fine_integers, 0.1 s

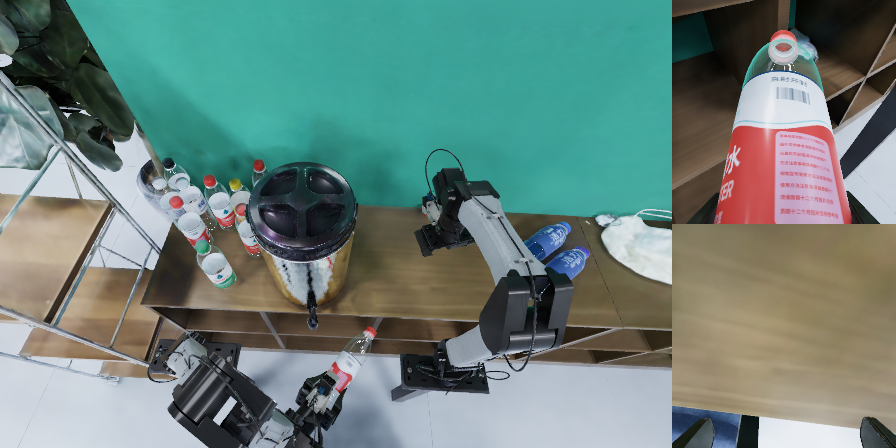R 279 -292 432, 8 -10 -99, 30 -95 12, 82. L -33 -40 240, 72 -53 -44, -57 -82 6, 61. Camera -130 -30 1155, 54 1 -84, 5 -100 2
27899,-29208,43241,29963,4683,965,8180,-3301,-3999,23999,22996,-6759,14029,6102

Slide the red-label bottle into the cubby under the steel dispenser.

31147,-30769,43312,28901,8097,1484,8300,-884,-1619,20586,23319,-6042,14811,5906
